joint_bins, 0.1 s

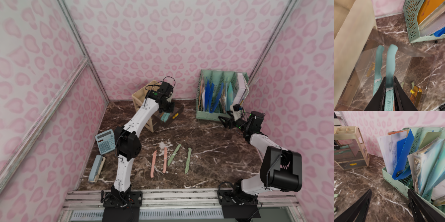R joints -16 86 45 18 -47 -17, 416 -299 192, 81 53 -27, 54 -84 -2, 75. L joints -28 123 127 -65 3 -10, 454 47 212, 41 -28 -87, -36 -92 13, 17. Camera -119 63 884, 64 0 -77, -1 -100 -1

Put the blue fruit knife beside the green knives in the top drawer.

128 128 128 128 128 128 201 128 128 128 128 128 128 40
